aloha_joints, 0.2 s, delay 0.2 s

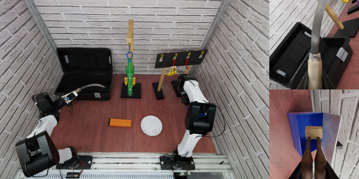R joints -6 105 90 -76 38 3, 325 -445 163, -9 -61 -79, -11 -78 62, 37. L joints 27 72 36 19 57 60, 362 328 233, 84 -52 -16, -46 -54 -70, 22. Camera -140 -39 904, 62 -1 -79, 0 -100 1
[0.470, 1.253, 0.635, 0.327, 0.999, 1.055, 0.24, -0.101, 1.835, 1.566, -1.325, 0.663, 0.048, 0.39]

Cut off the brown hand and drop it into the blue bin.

[0.464, 1.237, 0.649, 0.349, 1.035, 1.049, 0.00, -0.101, 1.839, 1.566, -1.328, 0.659, 0.040, 0.33]
